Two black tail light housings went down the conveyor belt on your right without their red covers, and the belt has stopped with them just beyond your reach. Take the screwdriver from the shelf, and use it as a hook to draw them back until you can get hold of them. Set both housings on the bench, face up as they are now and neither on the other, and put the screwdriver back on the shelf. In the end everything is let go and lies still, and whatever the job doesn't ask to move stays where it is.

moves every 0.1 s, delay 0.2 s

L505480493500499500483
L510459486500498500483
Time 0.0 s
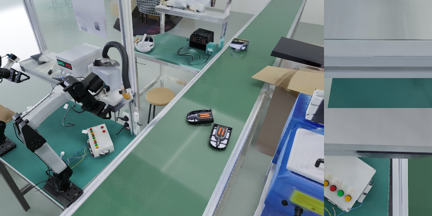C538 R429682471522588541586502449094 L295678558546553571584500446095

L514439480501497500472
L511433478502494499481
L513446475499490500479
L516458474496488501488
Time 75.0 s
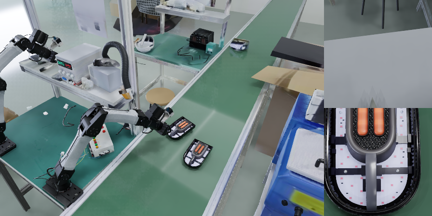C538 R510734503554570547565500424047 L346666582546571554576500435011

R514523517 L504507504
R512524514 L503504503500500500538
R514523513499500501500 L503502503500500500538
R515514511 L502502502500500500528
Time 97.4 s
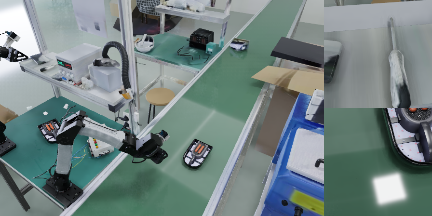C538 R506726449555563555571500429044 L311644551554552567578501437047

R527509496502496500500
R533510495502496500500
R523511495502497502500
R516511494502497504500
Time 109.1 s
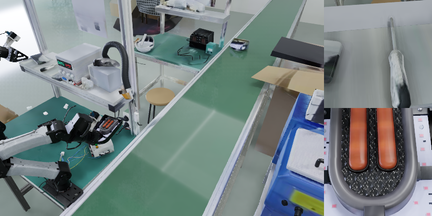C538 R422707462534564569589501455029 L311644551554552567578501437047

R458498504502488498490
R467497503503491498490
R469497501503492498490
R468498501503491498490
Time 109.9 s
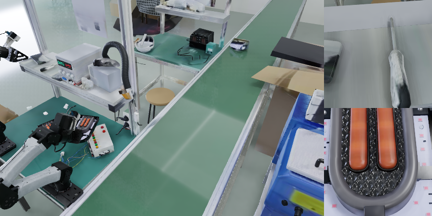C538 R395709465511565576599502485029 L311644551554552567578501437047

R468498501506490498490
R466497502507490499490
R471497503507493500490
R475496504508495500490
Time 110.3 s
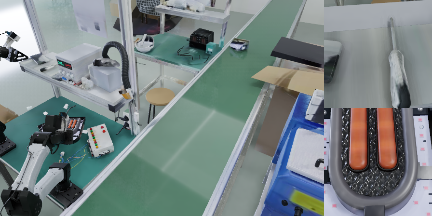C538 R382712464497566575600501503029 L311644551554552567578501437047

R474494506509495501490
R472493509509495502490
R471493511509495503490
R467492513509493504490
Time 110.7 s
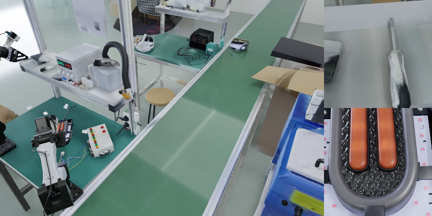C538 R369716462484567572598500522029 L311644551554552567578501437047

R465491513510492505490
R463490513510491506490
R461493512510490507490
R459496512510489508490
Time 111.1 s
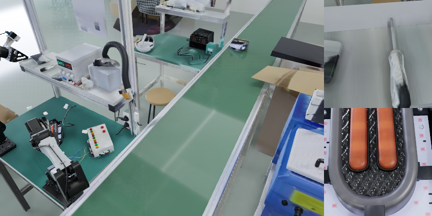C538 R358719462475569568593498536029 L311644551554552567578501437047

R456498512509488508490
R467492511509492508490
R467494510509491509490
R465500509509490510490
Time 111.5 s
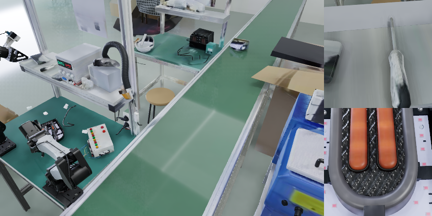C538 R347725462467570564588498547029 L311644551554552567578501437047

R460508508509488509490
R466502507508490509490
R466501508509491509490
R464499509510491512490
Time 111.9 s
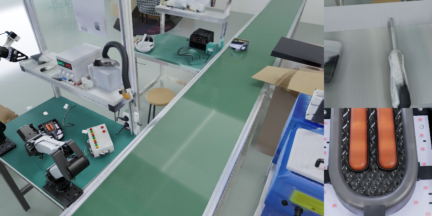C538 R339733462462570560583498556029 L311644551554552567578501437047

R460504509509490512490
R467499509509492511490
R472496509509494511490
R474490511510495513490
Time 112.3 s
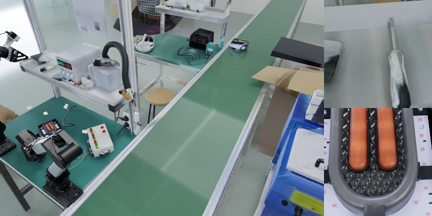C538 R333743462458572555578498563029 L311644551554552567578501437047

R477492510510496512490
R482494509509497510490
R484491508508498510490
R486490508508498510490
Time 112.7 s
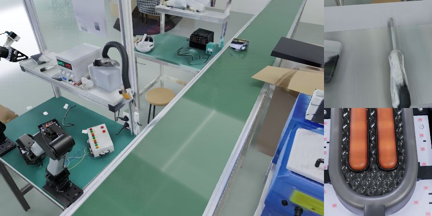C538 R329749462454570555576499566029 L311644551554552567578501437047

R489489507507499508490
R491490506506499507490
R492492505506499506490
R493495504505499506490
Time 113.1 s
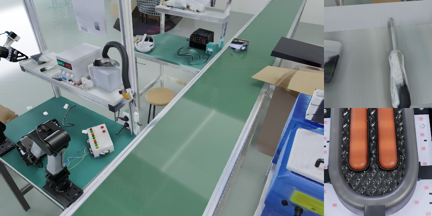C538 R327750463451567556575500566029 L311644551554552567578501437047

R494497504505499505490
R495497503504499504490
R497496502504499504490
R498495501503499503490
